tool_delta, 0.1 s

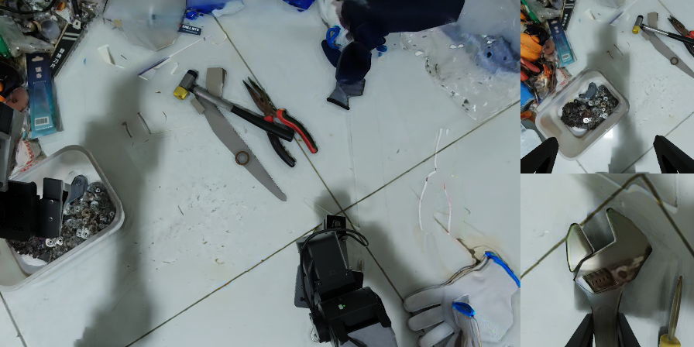R 109 854 23, 2 97 23, 99 0 -10, 23. L -290 588 127, 5 89 46, 99 1 -14, 92. Camera 887, 0 97 24, 100 0 0

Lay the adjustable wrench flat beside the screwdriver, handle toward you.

R492502516499496502478 L500500500
